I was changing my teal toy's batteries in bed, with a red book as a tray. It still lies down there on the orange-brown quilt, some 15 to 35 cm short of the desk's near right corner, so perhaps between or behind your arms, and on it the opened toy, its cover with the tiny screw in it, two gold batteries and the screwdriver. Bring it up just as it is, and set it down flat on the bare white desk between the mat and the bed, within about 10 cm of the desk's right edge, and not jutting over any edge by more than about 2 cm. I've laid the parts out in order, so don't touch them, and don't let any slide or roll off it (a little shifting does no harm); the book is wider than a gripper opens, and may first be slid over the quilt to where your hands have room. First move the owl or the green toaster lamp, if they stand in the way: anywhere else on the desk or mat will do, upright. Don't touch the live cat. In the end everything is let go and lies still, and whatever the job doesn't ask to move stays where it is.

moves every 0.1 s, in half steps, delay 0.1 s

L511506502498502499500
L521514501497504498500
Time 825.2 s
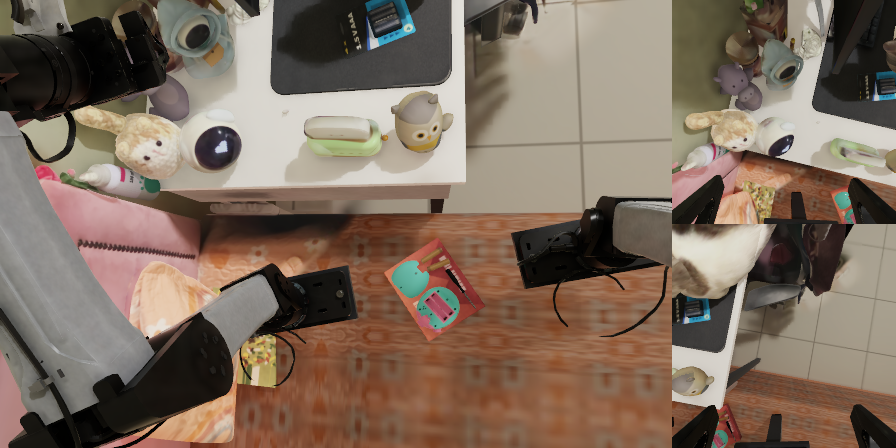C576 R557601333492588546599502515095 L421602308491588547598499519095

L542530500493510496500
L561542500490512494500
L555532498494510494500
L556530496496510495500
L556532492495508497500
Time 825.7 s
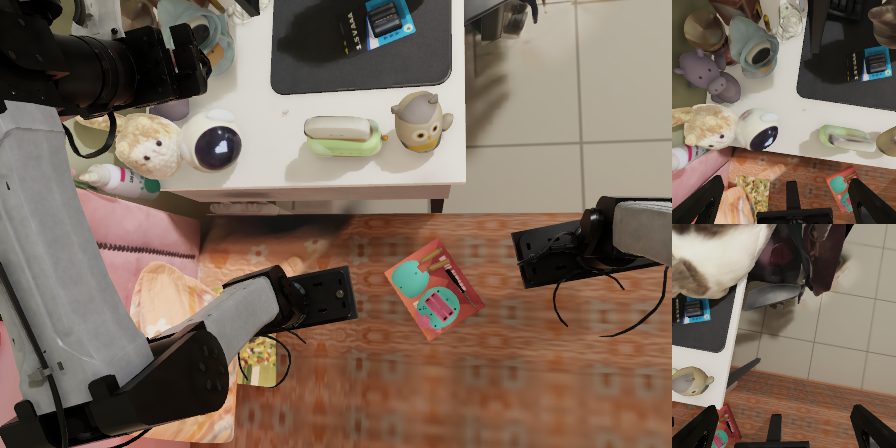C576 R557601333492588546599502515095 L431609308499592540599497510095

L566540488493510496500
L549528492495508497500
L547530489495506497500
L550532486495508497500
L563544477492512498500
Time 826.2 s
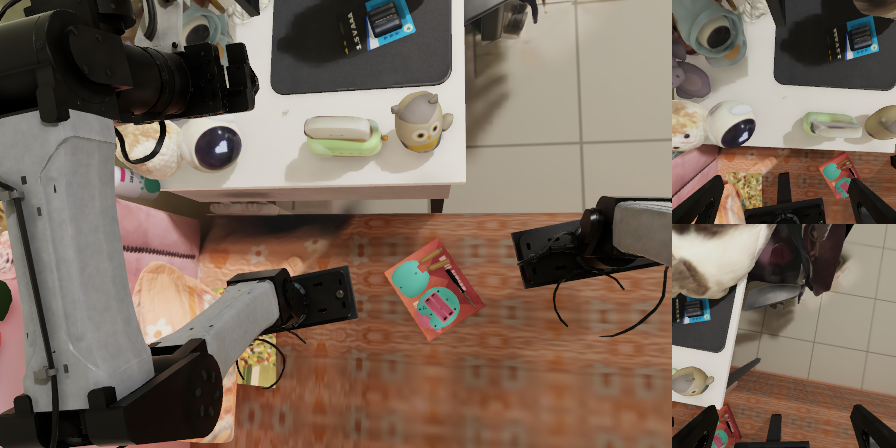C576 R557601333492588546599502515095 L442617305504594534600495501095

L548530482494508499500
L546530481496506500500
L549532481496506500500
L559542472493510500500
L546530479496506500500
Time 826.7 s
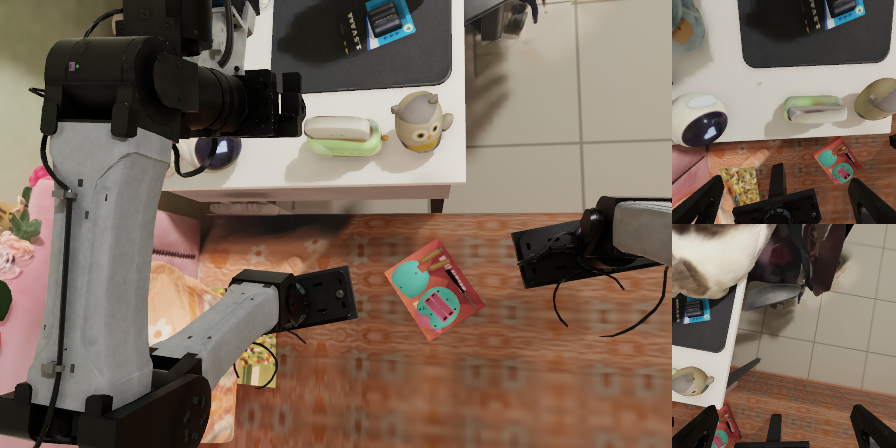C576 R557601333492588546599502515095 L454626300507596526599495491095

L544528478496504500500
L548530475496504500500
L557540467493508500500
L544530473496504500500
R497504501500498500500 L543528472497502501500
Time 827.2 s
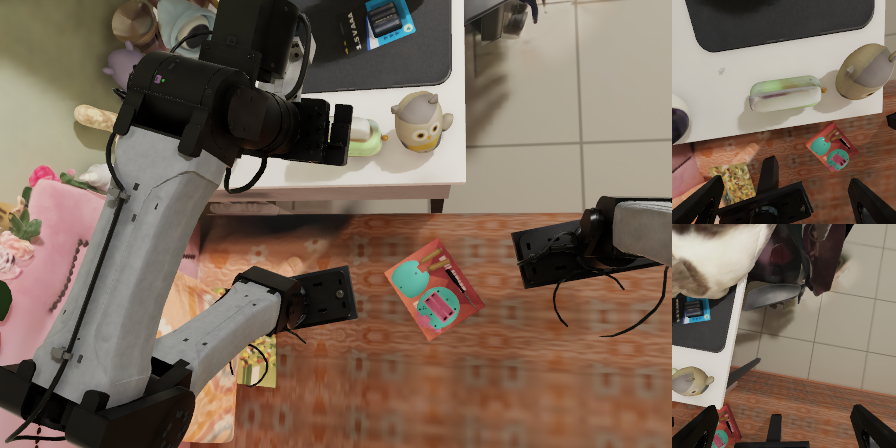C576 R557601333492588546599502515095 L466634294509598518598494481095

R492506502502496501500 L546530470497504501500
R489510503502494501500 L556536461496506502500
R490506501502494501500 L544528470
R480510502503488502500 L542526469497500501500
R469514505505482503500 L544530466496502502500
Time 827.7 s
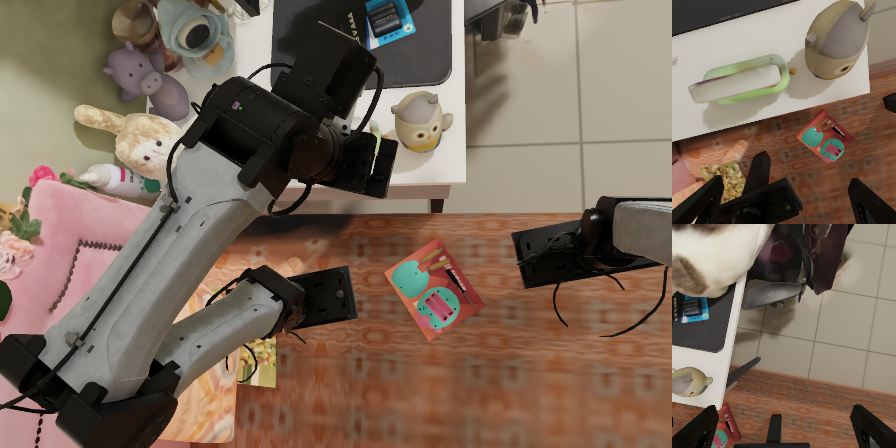C576 R557603334491589545599502515095 L476641287510599514596494473095

R460524504506476506500 L551538454495504504500
R466514503506480506500 L538530464
R460516504510476506500 L536530463498498503500
R453518504512470507500 L538530460498498503500
R442530502511466509500 L548536447497504505500
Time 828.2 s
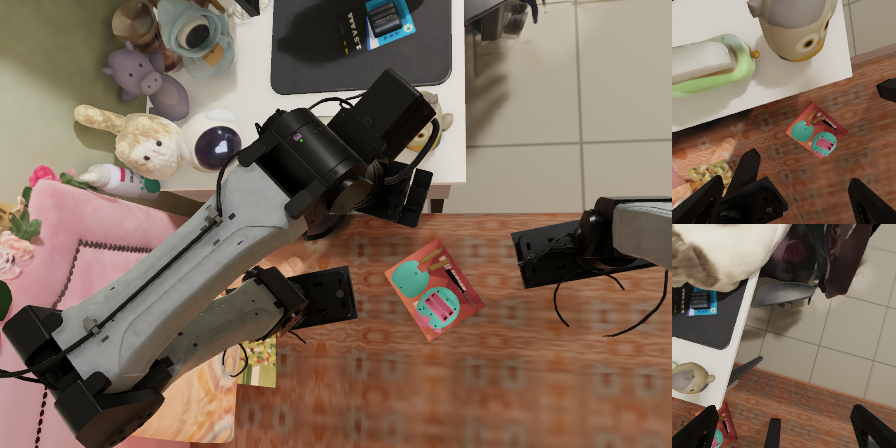C576 R551609334485588544597504526095 L486646278509599511594495467095

R453518504512472507500 L537530459
R453518504512472507500 L532528459500498504500
R451520500514470508500 L533528452501496503500
R444528496513466510500 L539532439500500504500
R453518497511472509500 L530526455
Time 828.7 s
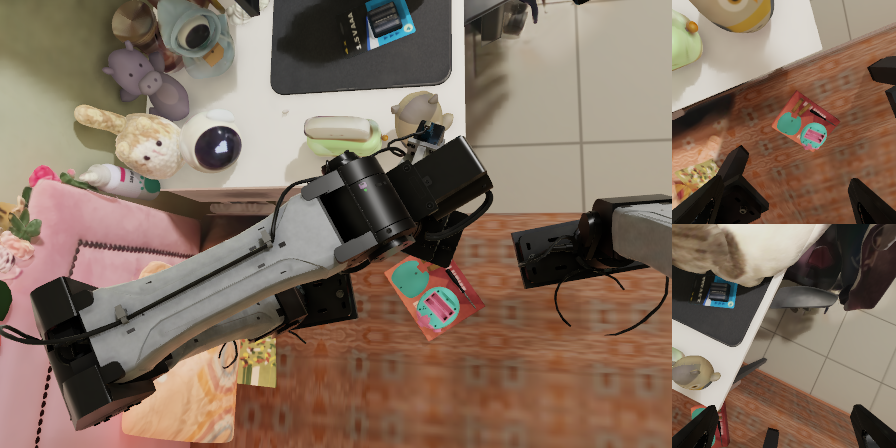C576 R543617334475587543591506542095 L495652267509599509592495460095

R453518497514470508500 L524530456502494504500
R450520493515468509500 L522534452504494505500
R444530487514466511500 L524542437504498505500
R454518491511472509500 L518532455504496505500
R454516491513472510500 L514536457507494504500
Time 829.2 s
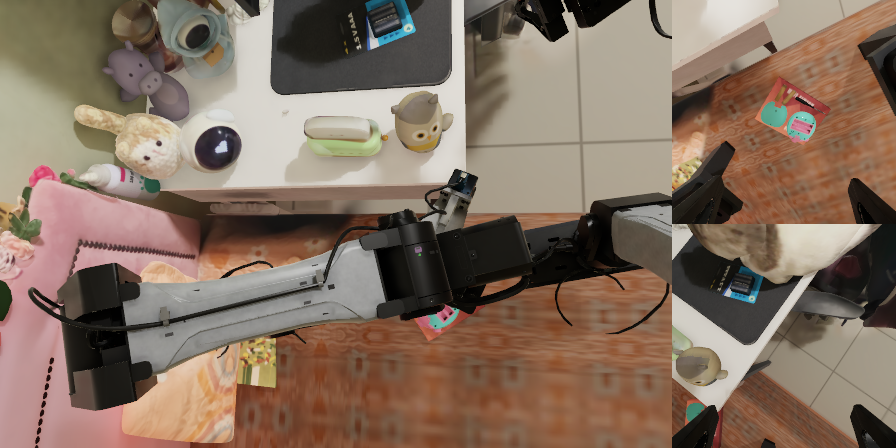C576 R535625332465584541582507556095 L502658254508599508589497455095

R452520487514470511500 L514540454509494505500
R446532477514466511500 L512552442512496507500
R455520482513470510500 L507540457510494506500
R455516482514470511500 L504544463512490503500
R453518481514470511500 L501548463516490500500
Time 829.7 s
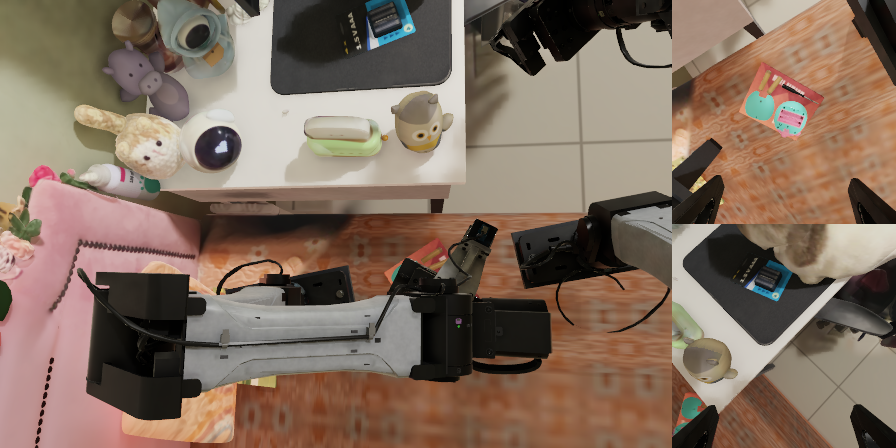C576 R528632328455581538572508569095 L506666243506599512588500453095

R449532469513466513500 L497562454520492502500
R458520477512472512500 L497548466517494503500
R461518476512472512500 L497550475520490498500
R458518472515468514500 L491556476525490494500
R453530462515464514500 L483570471531492495500
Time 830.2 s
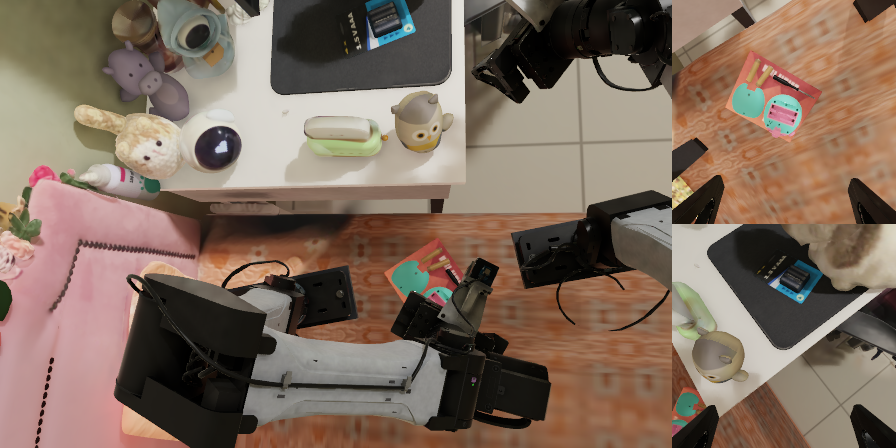C576 R522640323447578534561507579095 L506676233506598520588504453095

R461522467512470512500 L486556480525492497500
R460518466513470513500 L489554491528490489500
R458520461514468515500 L488560497532490482500
R457530451514464515500 L476570497536492482500
R460530450512464514500 L475570503537494481500
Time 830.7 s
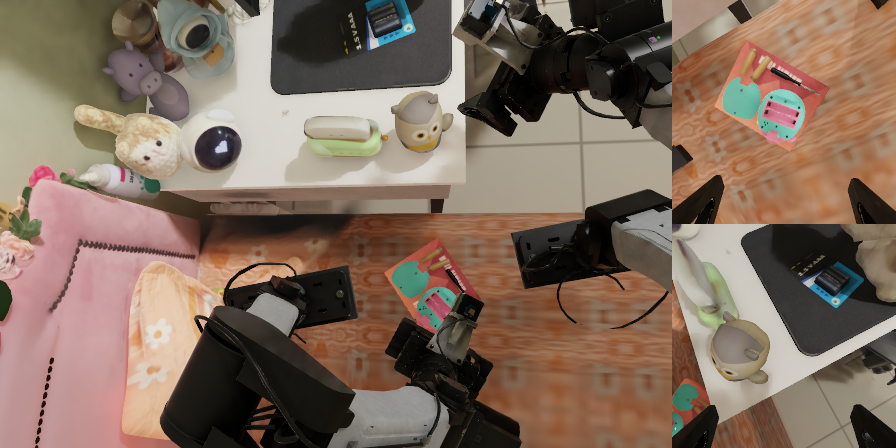C576 R516648315438574527546506589095 L502689226509593535588509453095

R465522458514468515500 L483556513534492474500
R470512465514472515500 L488544521530492474500
R474504473511478513500 L490530520526494476500
R477498479509482512500 L492522521522496478500
R481496481508486510500 L491516523521498480500
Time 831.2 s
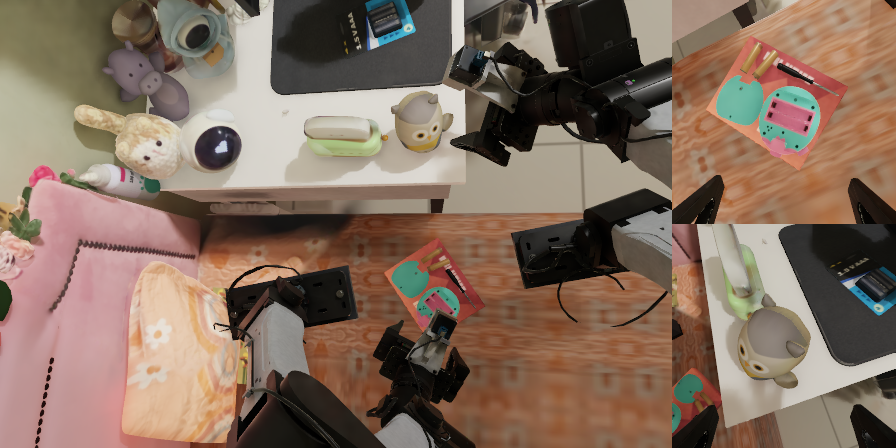C576 R512655308431569521532503595095 L498701225519585549589507455095

R485496482505488508500 L487514525521498485500
R487496483503488507500 L486512527520498486500
R488498486502490508500 L487510525519500488500
R490500485500490507500 L487506525517500491500
R490498485500492507500 L487506525517500491500
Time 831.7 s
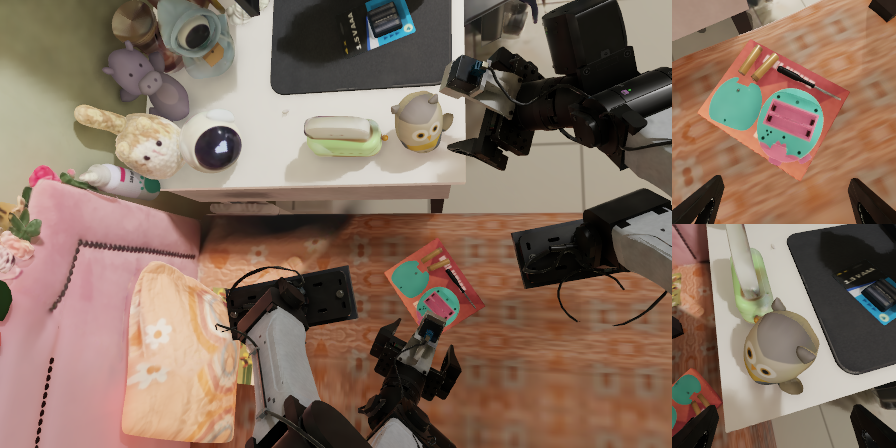C576 R511655307429567520528501596095 L497705226527580554589501455095

R491494488501492505500 L486506527517502491500
R491494488500492504500 L486504527518502494500
R493496489500492504500 L487498525515500498500
R493496489500494504500 L492494521513500498500
R495496490498494503500 L492494521512500500500
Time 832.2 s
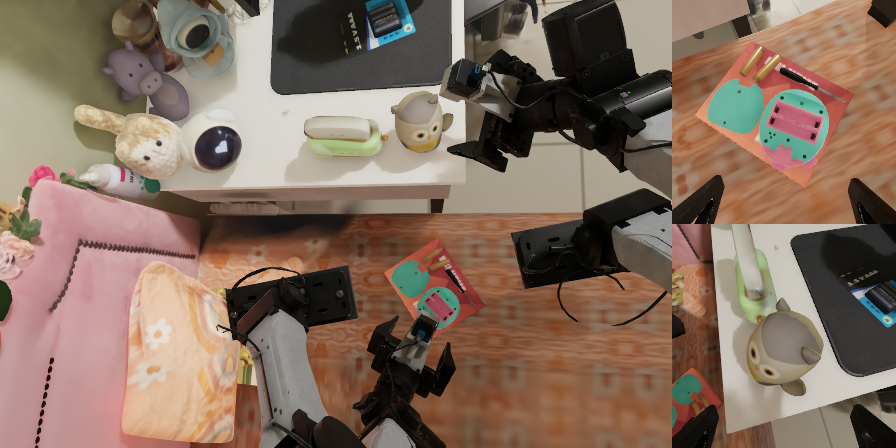C576 R511655306428567520527500596095 L496707227530577556589498454095

R495498492 L492494521513500501500
R497500493 L489494522512500503500
R499500497 L489494519512500503500
L491494515510502503500
L493496512507502504500
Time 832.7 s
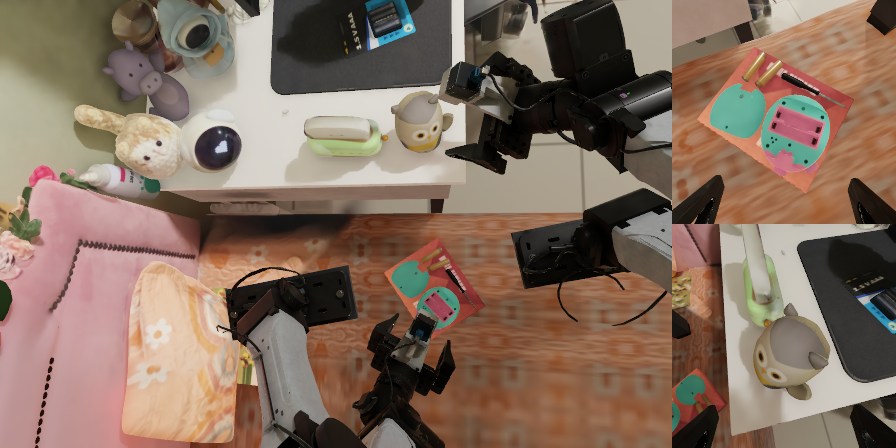C576 R510655305426565518524501597095 L496706228531575558589499454095

L495498509
L495500504
hold
hold
R501498503
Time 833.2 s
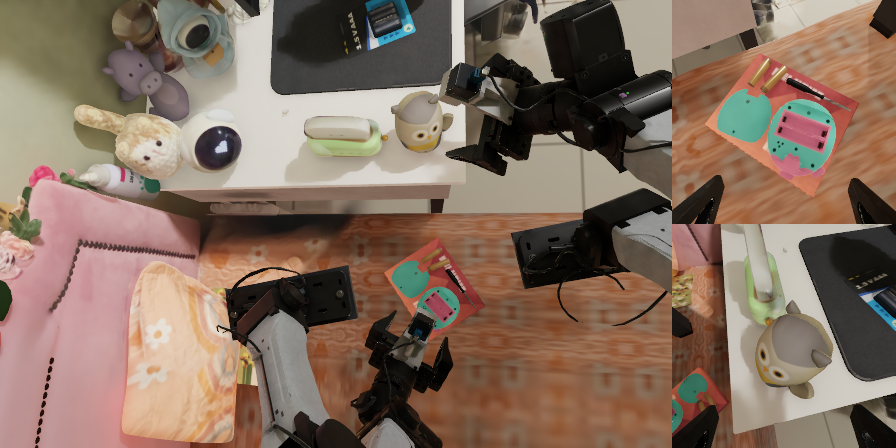C576 R510655305427566517524502597095 L495706229531574560589501454095

R501498503
R501498503
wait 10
R493502503
R487508506
R472520511
R463534515
R456542518
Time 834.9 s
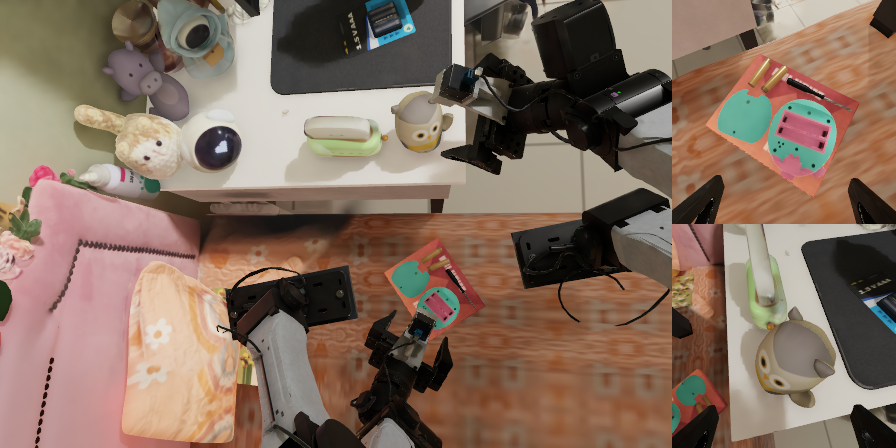C576 R507656305426565515522501598095 L495706230530574560589501454095

R456548522500508500500
R457546525502510501500
R456544527503510502500
R465534523505510503500
R473524521505510503500
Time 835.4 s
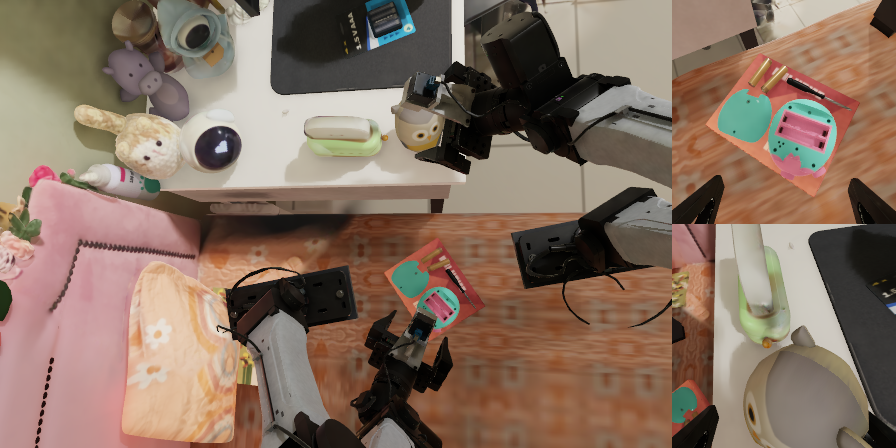C576 R498665307427567513521503598095 L495706229530574560589501454095

R488514516503510502484
R497510510502508501484
R502510504500506500491
R503510499
R503510499
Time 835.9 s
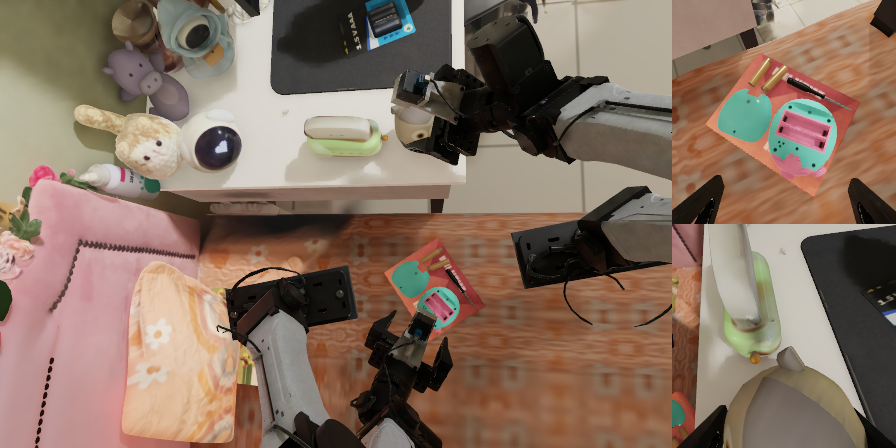C576 R495666310426565517523501597080 L495706229530574560589501454095

R503510499
R504510498499504497480 L503510499
R504510498499502497480 L503520499
R505510496499502497481 L505536496
R505510496498500496481 L510546492
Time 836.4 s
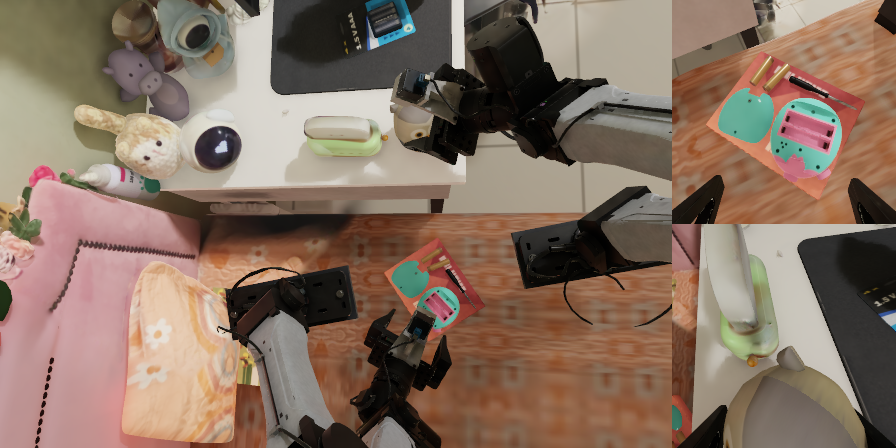C576 R495666310426564518524501597080 L494708230530574561589503454095

R505504496498500496481 L514550488
R505500496 L515548486496500495500
R505498496 L515534486496502495500
R505488499 L514526488496502495500
R505482499 L511518490496500495500
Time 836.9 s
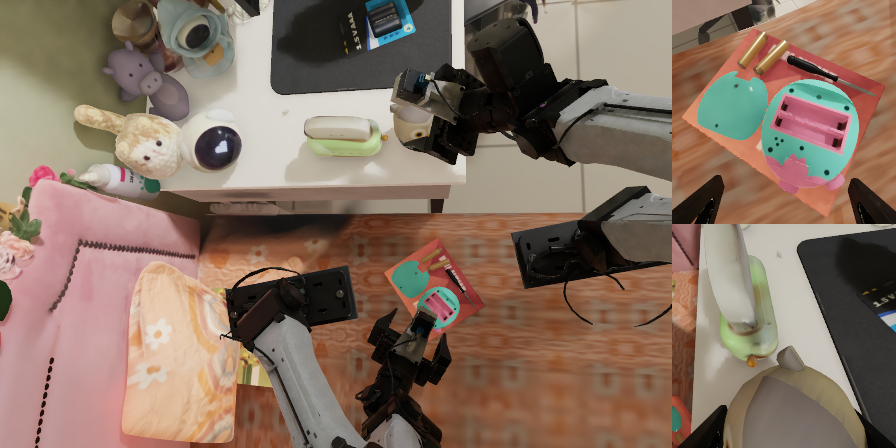C576 R495666310426564519525500597080 L495717229530574561588503453095

R504476500 L509516494
R501470503 L507514497
R498468508 L508510495
R494464510 L508512495
R492460514504498505490 L507514497
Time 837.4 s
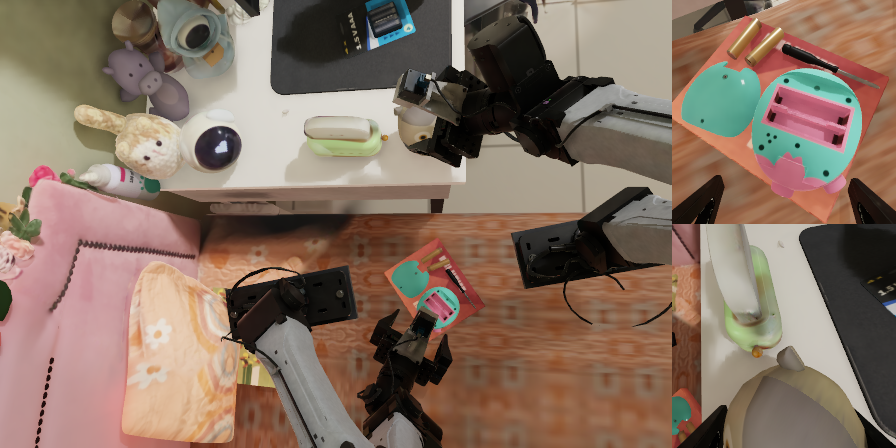C576 R497666309429568517526503597080 L496720229530574560588502453095

R492456514506498506490 L505516499
R489458514508498507490 L505510499
R488460516509498508490 L507504497
R488462516509498508490 L507500497
R487462518509498508490 L507500497
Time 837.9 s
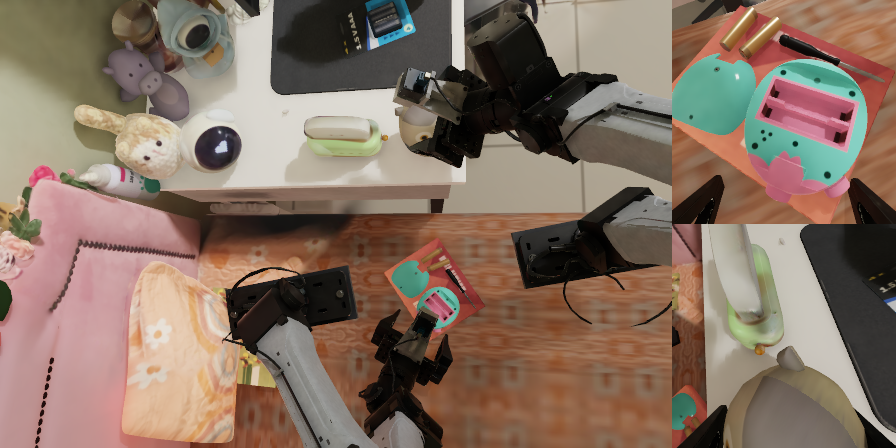C576 R497665308430569516526505597080 L496722229531574560588501453095

R487462518509498508490 L505500499
R487462518511498509490 L505500499
R486466515509498508490 L504500500
R491478506506496506490
R496490502
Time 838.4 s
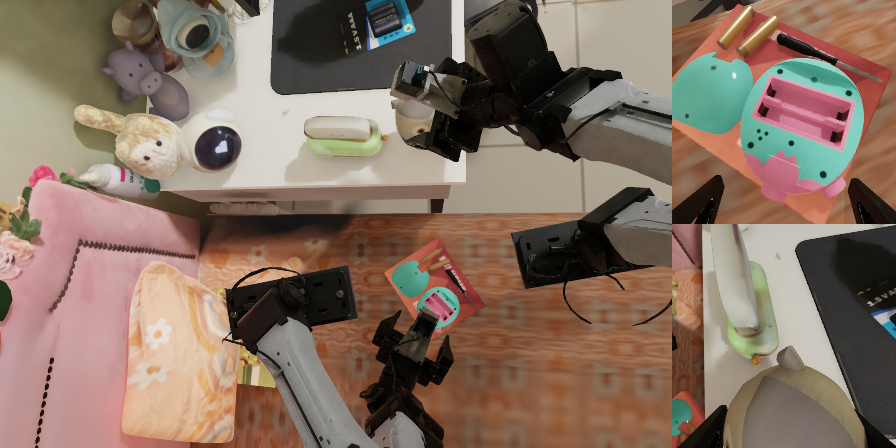C576 R496661310428567518526502597080 L496722228531574559589501454095

R498496499
hold
hold
hold
hold
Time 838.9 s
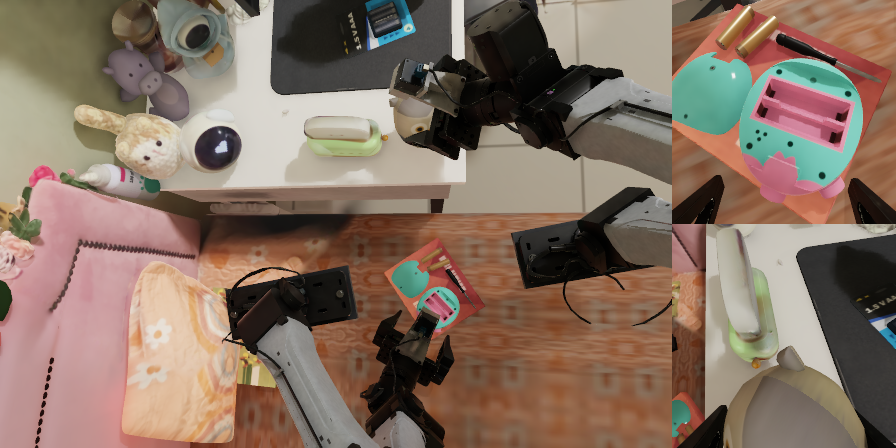C576 R495660311427566517524501597080 L497723228531574559589500454095

hold
R499500509500502500490 L501498505
R500500519500504500490 L504500509504500498500
R503502546500510500490 L504500516507500497500
R505504566498514499490 L505498522507500497500
R506506583500518500490 L510498522507500497500
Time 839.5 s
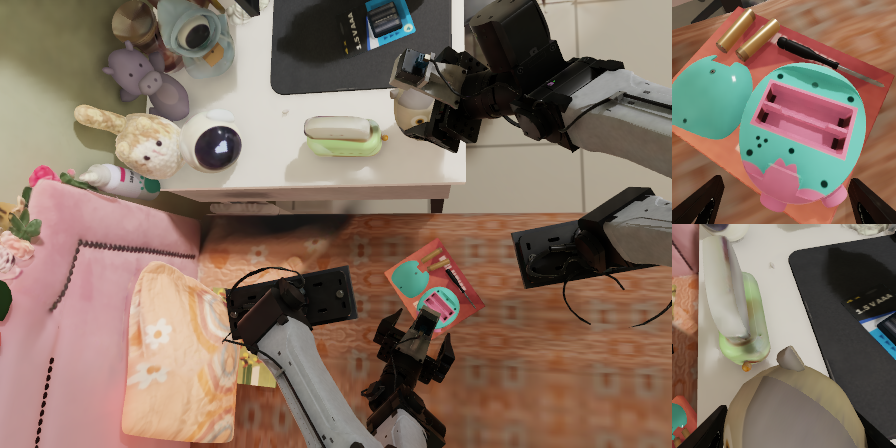C576 R496660315427566519527502596080 L497723230531574560589501454095

R502502590502518501490 L514496520
R500500573503514502490 L511496516
R500500573502514501490 L513496517
R503502579502516501490 L516496519504500498500
R503504568500514500490 L516496517
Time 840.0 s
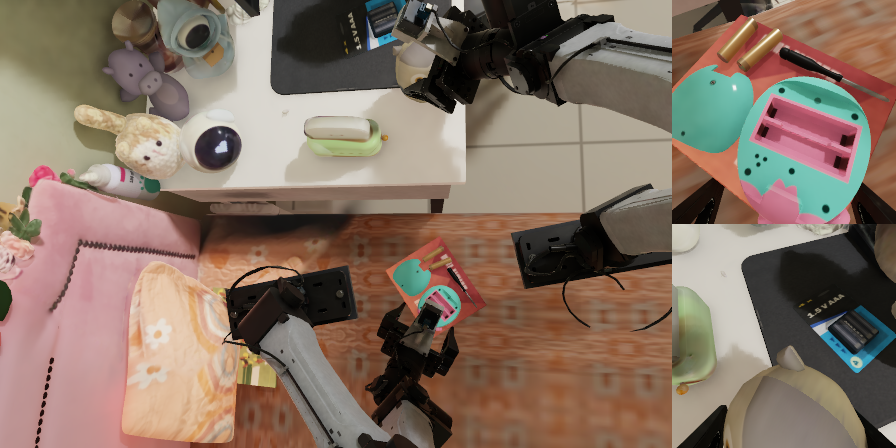C576 R497660330430566527537502593080 L499723233530573561589501455095

R504516556500512500490 L521496520
R503526542500512500490 L526496523504500498500
R501538529498510499490 L533496527502496497500
R502540520498508499490 L536496529502496497500
R502532515501506498490 L539496528502496497500
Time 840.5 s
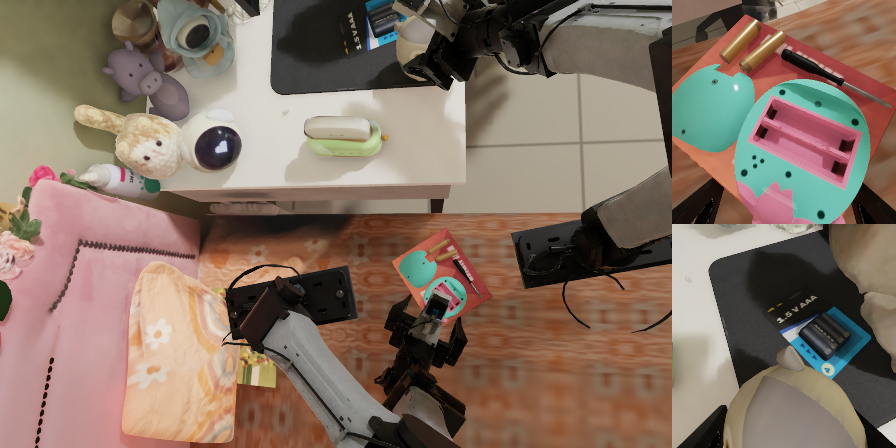C576 R497663339431566530541502591080 L502723237528573563591501458095

R503528511503506499490 L540496527502496497500
R505522508501506498490 L542496528501496498500
R505520503499506497490 L542496528501496498500
R508522498498506496516 L542496528501496498500
R508524498498506496516 L541496525501496498500
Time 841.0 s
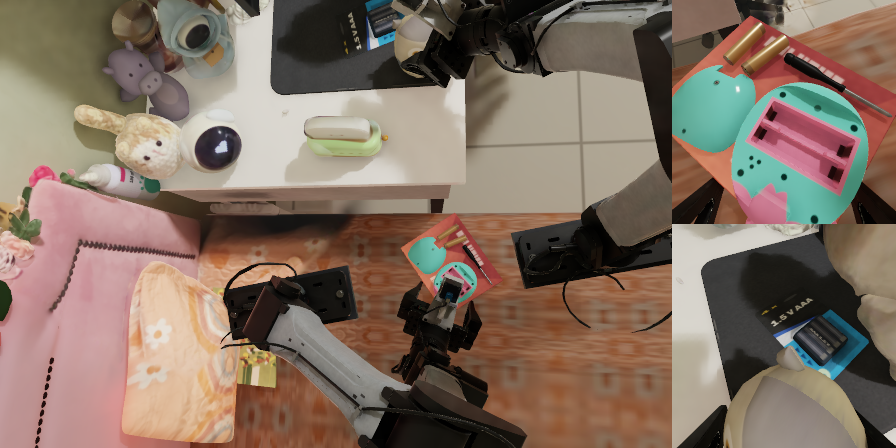C576 R496664341430564531542501591081 L508723244524572565593502464095

R519518493498506496513 L541496525
R529516487493506496500 L541496525499496497500
R555508475491506495500 L541496525
R574494463491504495500 L541498525499496497500
R565492458493500496500 L535498516
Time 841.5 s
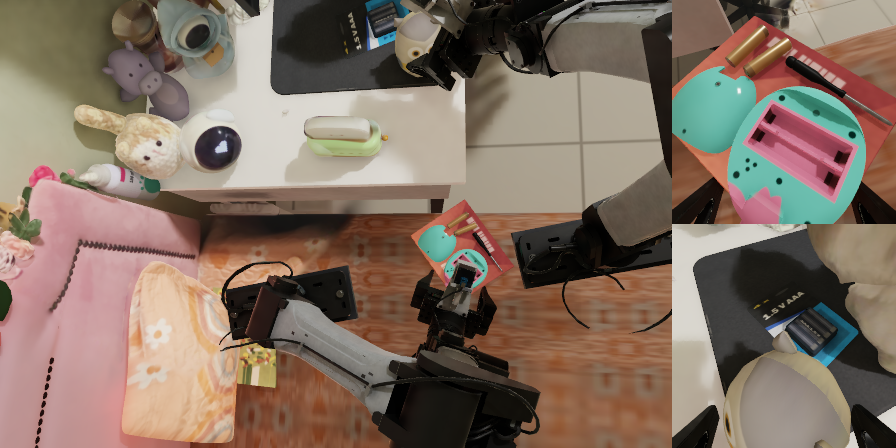C576 R501663341432565534545501589094 L514723250520572567595503468095

R562516456481500493492 L535498516499498497500
R566548453465500488492 L533498515499498497500
R563558454462502486495 L533498515
R563562454454504486490 L535498519499496495500
R560564455451504489491 L535500523499496495500
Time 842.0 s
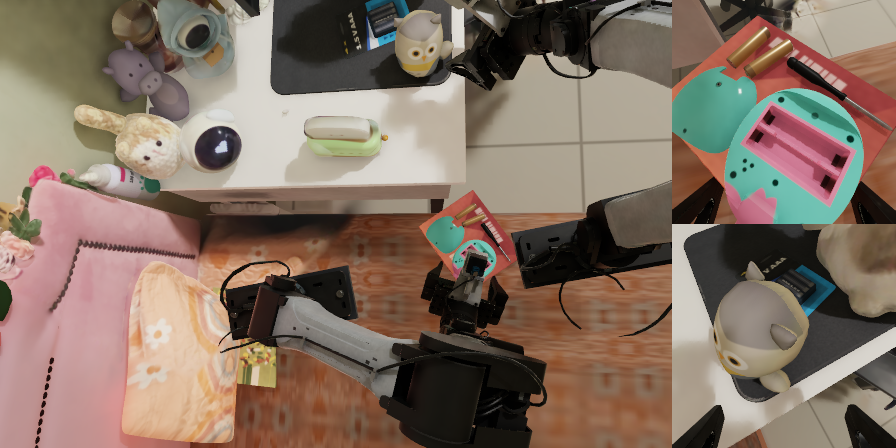C576 R515664338436570531550507586084 L518723254518572567596503471095

R547550461460504492495 L530500516499496495500
R547552454455504494491 L530500516500496496500
R548552447449502495492 L532500517
R556562445441502497490 L532498520500496496500
R561568439437500497493 L531500521500496496500
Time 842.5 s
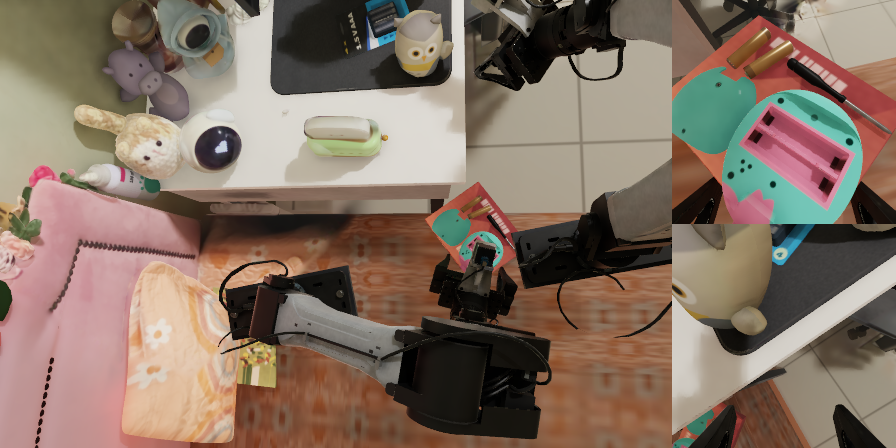C576 R526673336441579518556524579069 L522723258516572568597503474095

R552570429434494500491 L529500518
R546570425435490503495 L526500516499498497500
R539572421436488506495 L522500513
R535572416437484508500 L522500511498498496500
R521550424450484509500 L519500507
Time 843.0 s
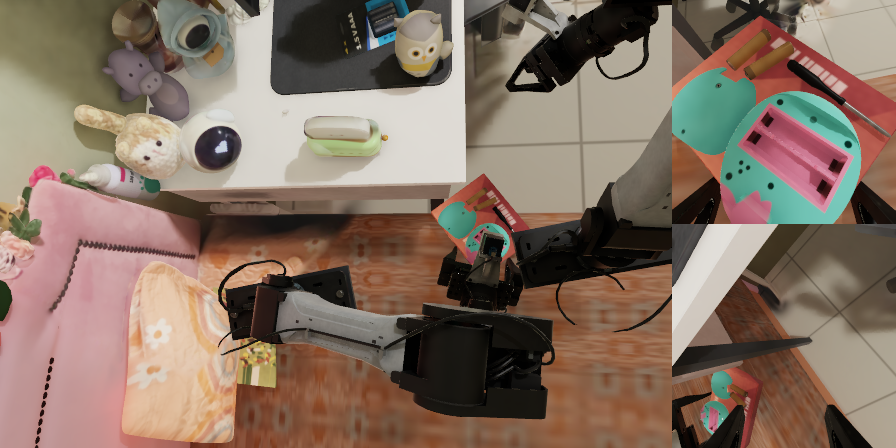C576 R537688331441580492557548567058 L525723262514572568597503477095

R520546421452484510500 L517500506
R521546415450482514500 L516500505
R517540422453484511500 L517500503
R515542409448484516495 L515500498
R513536401445482521495 L512500491
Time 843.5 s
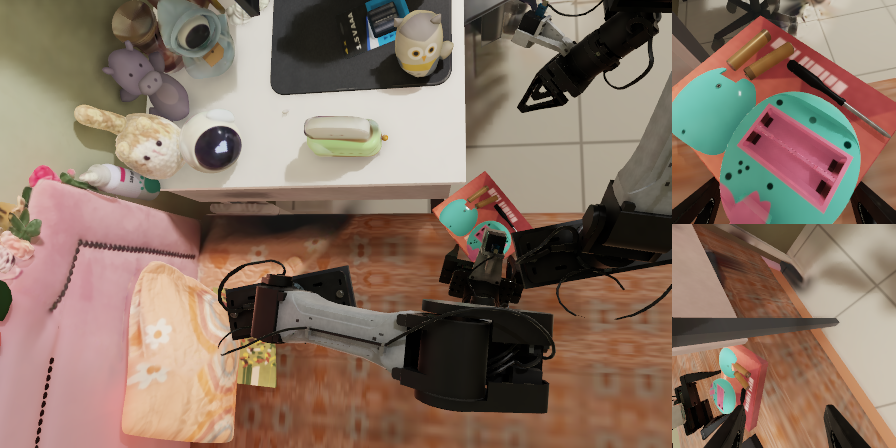C576 R543700325437572472549565558056 L525723262513572568597504477095

R511526413452484518500 L512500491
R509524400449484523500 L509500477499498495500
R507518392446484528500 L507500462
R505524384442484535495 L498498442
R502520373438486540495 L486496426
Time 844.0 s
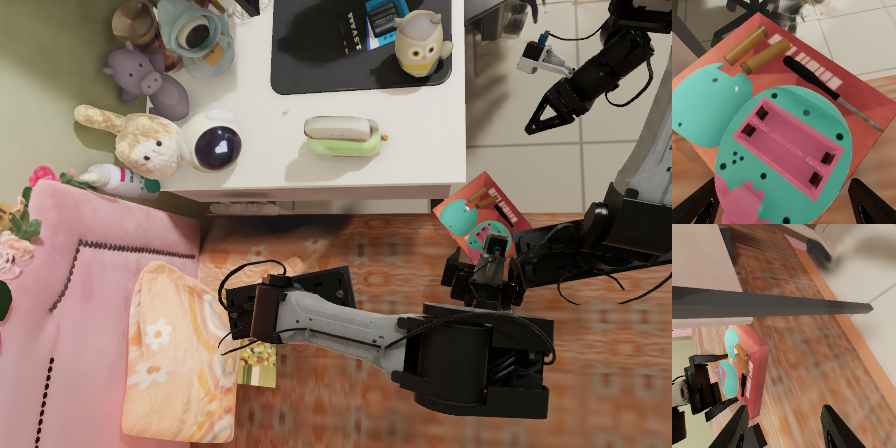C576 R546712317432558456538580547051 L526723260514572568597502477095

R491506373438482544500 L473488425
R484494380440480545500 L468480429498494499500
R483474408450482535500 L473480456498492499500
R477464414451482531500 L482476468497492498500
R476458424450480528500 L493474470496492495500
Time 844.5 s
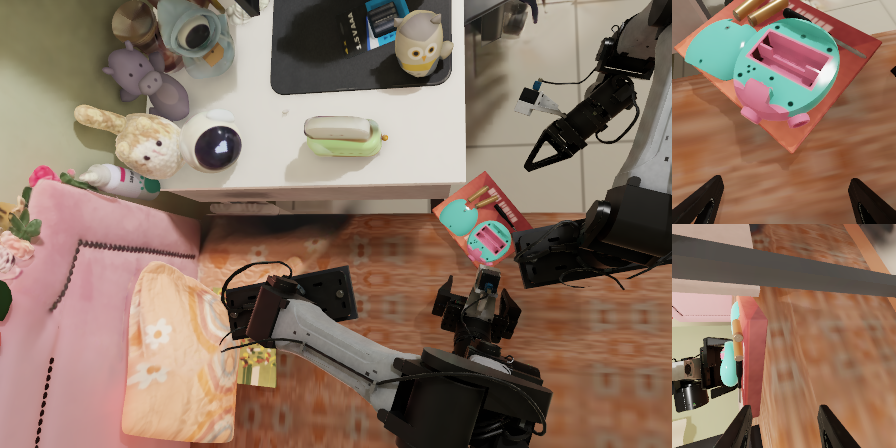C576 R546723302426534442519593530048 L521722247515571569597504475095

R475466426450480528500 L498472468494494494500
R477458430453482523500 L503476472492496493500
R479450434454482521500 L507478474492496493500
R482448445456482518500 L505482480494496494500
R481452446457480516500 L504482481494496494500
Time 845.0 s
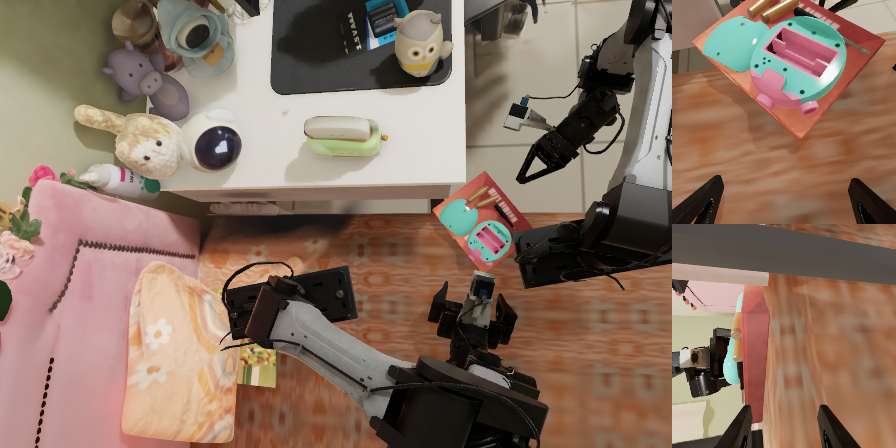C576 R542726297427521434510597521048 L519720245513571569597504477095

R481452446458480515500 L505482480494498494500
R484450448458482515500 L508482479494498494500
R489448453461486511500 L509482482494498494500
R490450454461486511500 L508484484495498497500
R490448454461486511500 L509484485493498496500
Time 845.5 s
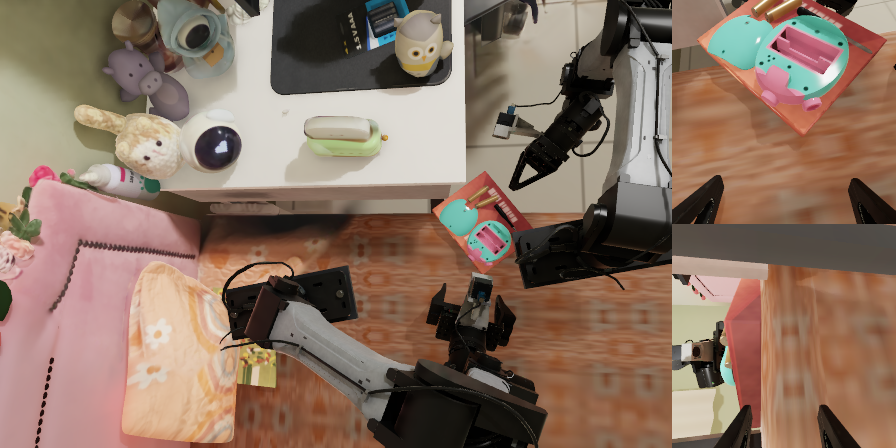C576 R540728294432516428506599516048 L519720244513571569597504478095

R492448455462488509500 L510484483494498494500
R494448459464490509500 L512484484494498494500
R497446466467492508500 L510488487496500495500
R497446466467492508500 L505494491
R497446466467492508500
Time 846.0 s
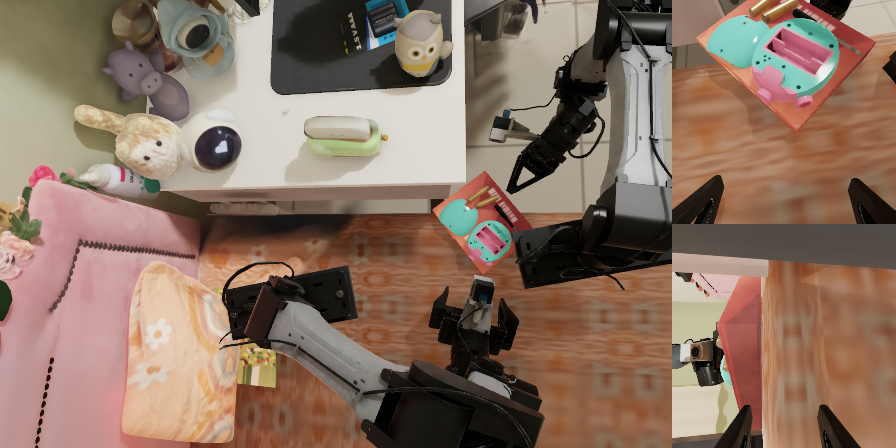C576 R539728293434513426505599513048 L520718242514572568598501478095

R497446466467492508500
R500450469470492507500
R500456477475494506500
R501464487481496505500
R501474494487498502500
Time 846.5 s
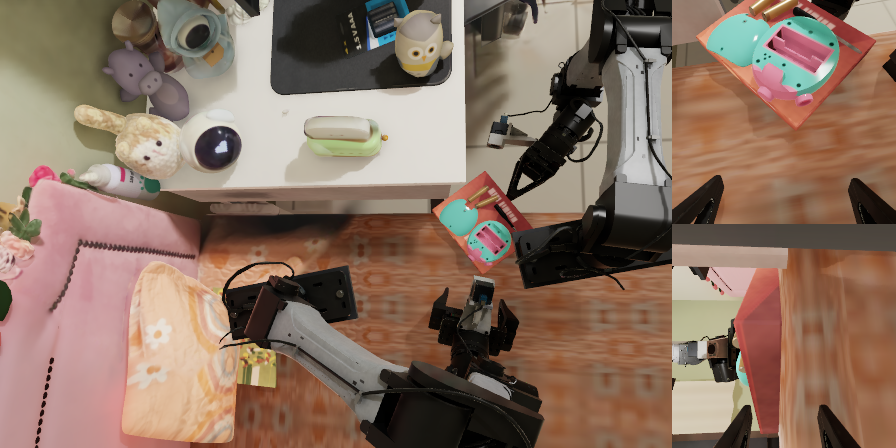C576 R538724289435504424502600504048 L520718242514573567598502478095

R501484498493500500500
R500492500
hold
R501502503
R501504503
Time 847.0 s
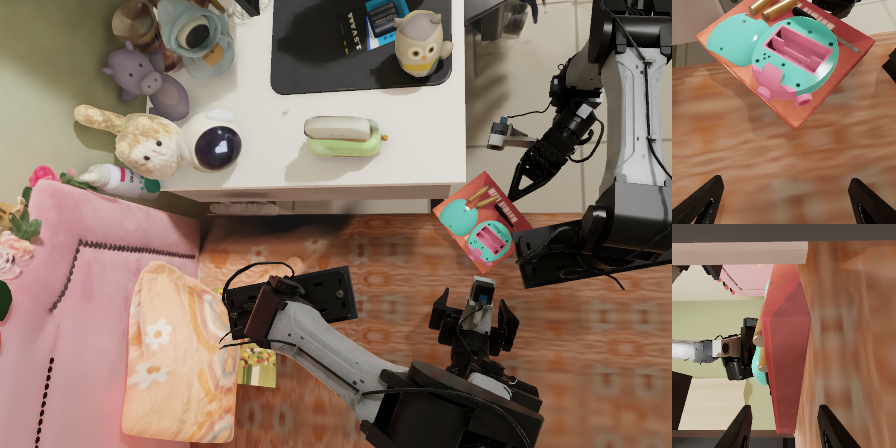C576 R538721288436499424501600499048 L520718242514573567598501478095

R501504503
R501504503
R501504503
R501504503
R501504503
R501504503
R501502503
R501502503
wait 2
R500502500502502501500
R497502498502504501500
R491500492502512501493
R487500487502520501493
R483500485502528501493
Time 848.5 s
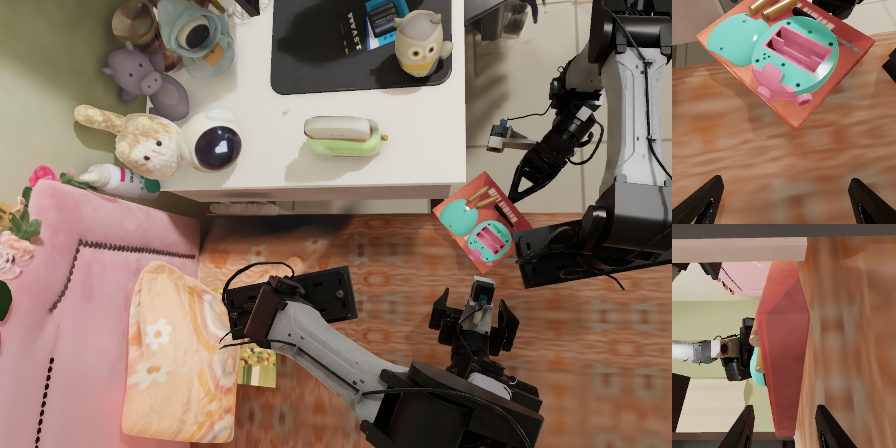C576 R537721286435499424501600498043 L520718242514573567598501478095

R483504494505532499500
R485506502508526498500
R487508506510520499500
R491510511508514498488
R495508511507510500488
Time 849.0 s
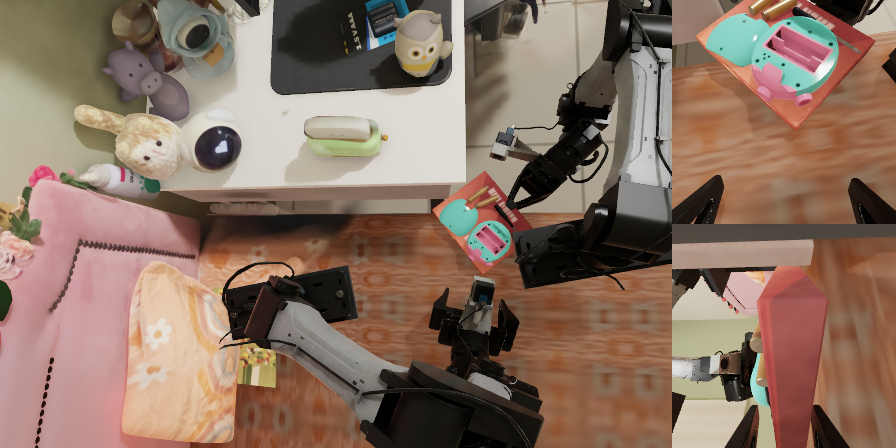C576 R535721283425498434501600497036 L520718242514573567598501478095

R497504512504506500494
R498502511503506499500
R498500511
R499500509
R499500509502504501481
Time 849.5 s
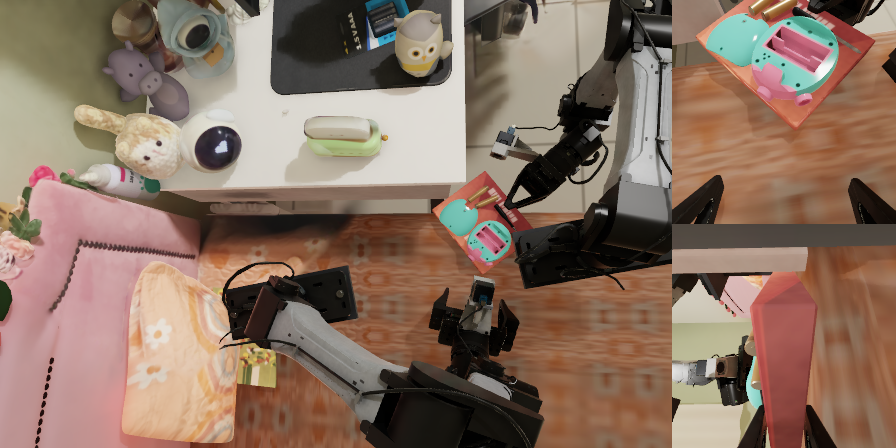C576 R535721284424500435501600498027 L520718242514573567598501478095

R499500506502502501481
R498500503502500501488
R498500503500502500488
R499500502500502500488
R499500502
R499500502
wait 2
R499494502
R501490503
R501480503
R501468503496500502490
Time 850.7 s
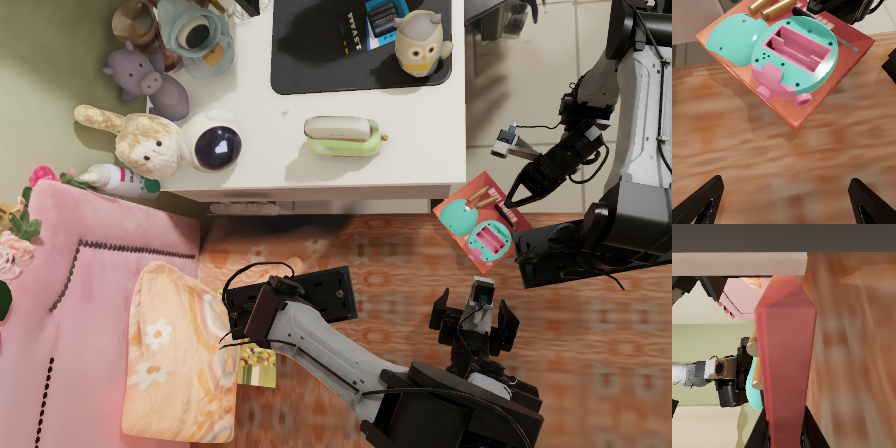C576 R535721284423501436501600500021 L520718242514573567598501478095

R503456502493500503490
R504446500491500504490
R504438498488500504490
R504430498482500506490
R502430497480502506490
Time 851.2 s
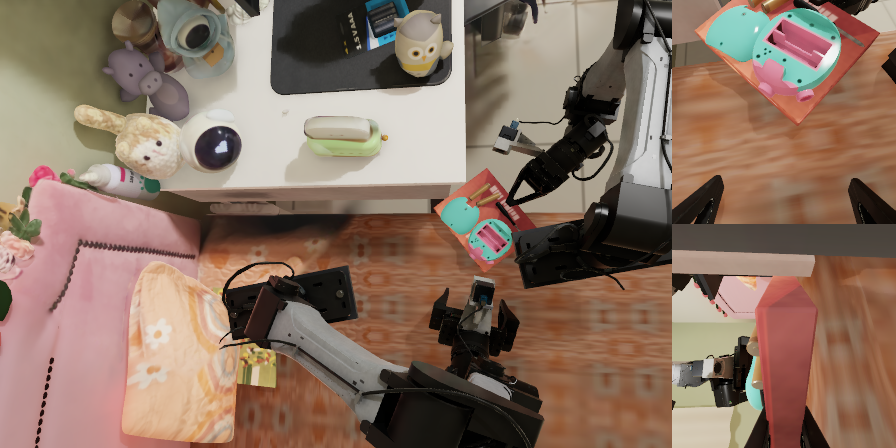C576 R536719285424506436503600506021 L520718242514573567598501478095

R500430493474502508490
R498434492473504509490
R496436491471502508490
R496438491471502508490
R496438491471502508490
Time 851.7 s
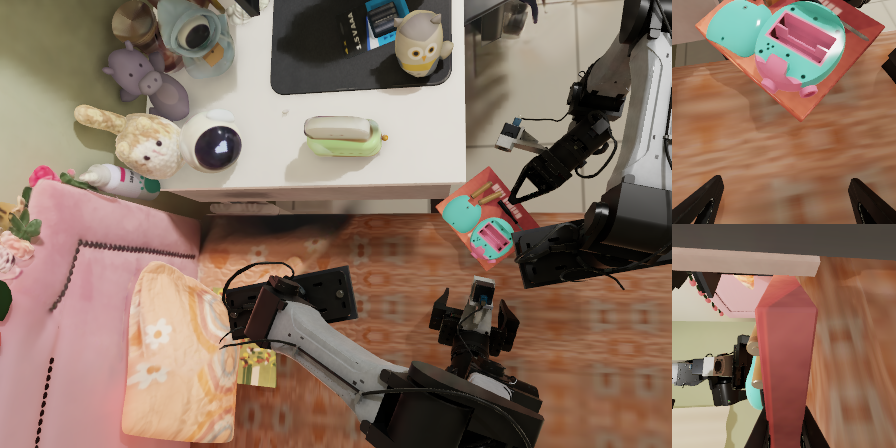C576 R536718285424508436504600508021 L520718242514573567598501478095

R496438491470502510490
R496438491470502510490
R495440492471502508490
R497442493471502508490
R499446495474500508490
R499454497477500507490
R501464498482498506490
